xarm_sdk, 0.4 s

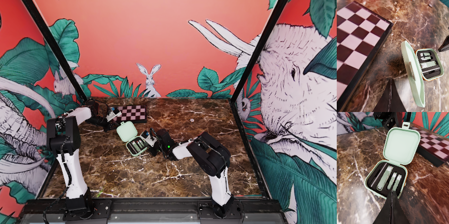R 322 66 48, 37 76 -54, 90 -44 -1, 0. L 439 244 55, 15 -68 -72, -85 -46 26, 0. Camera -105 -49 869, 64 -2 -77, -1 -100 2
right.set_servo_cartesian([322.2, 66.0, 48.2, -179.4, -57.2, 63.5])
right.set_gripper_position(0)
left.set_servo_cartesian([439.4, 244.2, 54.9, 160.2, -40.4, -48.4])
left.set_gripper_position(0)

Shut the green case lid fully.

right.set_servo_cartesian([322.1, 67.1, 40.7, -179.3, -57.2, 63.3])
left.set_servo_cartesian([442.3, 243.7, 59.9, 160.6, -41.1, -49.0])
